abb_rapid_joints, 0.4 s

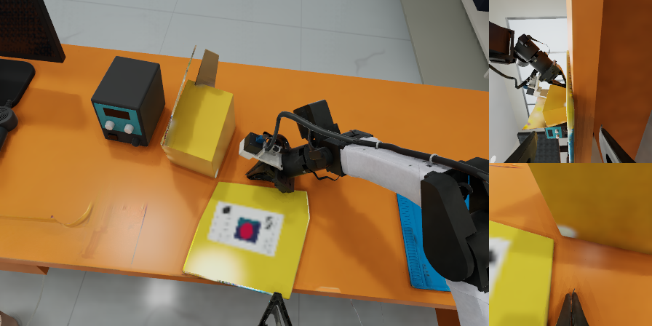R joints 27 140 102 -20 -38 -51, 451 -47 14, 9 75 -66, 100 -4 8, 0. L joints -88 155 86 56 -81 79, 182 -96 7, 99 -11 -3, -2 2 -100, 59. Camera 1 1 705, 57 -4 -82, 4 -100 7
T_ROB_R: MoveAbsJ [27.4,139.8,102.2,-20.4,-38.1,-50.6], vmax, fine, tool0;
T_ROB_R: g_MoveTo 0.0;
T_ROB_L: MoveAbsJ [-88.4,154.9,86.2,55.9,-81.5,79.0], vmax, fine, tool0;
T_ROB_L: g_MoveTo 59.1;

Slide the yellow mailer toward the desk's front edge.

T_ROB_R: MoveAbsJ [31.3,130.7,84.7,-12.0,-35.7,-47.4], vmax, fine, tool0;
T_ROB_L: g_MoveTo 59.5;
